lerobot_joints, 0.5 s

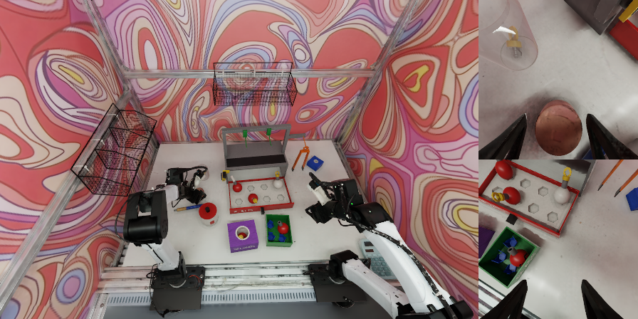R joints 13 47 47 -56 -8 -14, 206 -231 175, 49 27 -83, 49 -87 1, 63. L joints 4 98 47 -10 22 35, 369 269 31, 47 -36 -81, -60 -80 1, 73. Camera -140 69 891, 64 -1 -77, -2 -100 -1
{"right_j1.pos": 13.3, "right_j2.pos": 47.0, "right_j3.pos": 46.9, "right_j4.pos": -56.2, "right_j5.pos": -8.3, "right_j6.pos": -13.8, "right_grip.pos": 66, "left_j1.pos": 4.2, "left_j2.pos": 97.9, "left_j3.pos": 47.0, "left_j4.pos": -10.3, "left_j5.pos": 22.5, "left_j6.pos": 35.3, "left_grip.pos": 76}

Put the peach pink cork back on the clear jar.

{"right_j1.pos": 13.3, "right_j2.pos": 47.0, "right_j3.pos": 46.9, "right_j4.pos": -56.2, "right_j5.pos": -8.3, "right_j6.pos": -13.8, "right_grip.pos": 67, "left_j1.pos": 4.2, "left_j2.pos": 97.9, "left_j3.pos": 47.0, "left_j4.pos": -10.3, "left_j5.pos": 22.5, "left_j6.pos": 35.3, "left_grip.pos": 67}
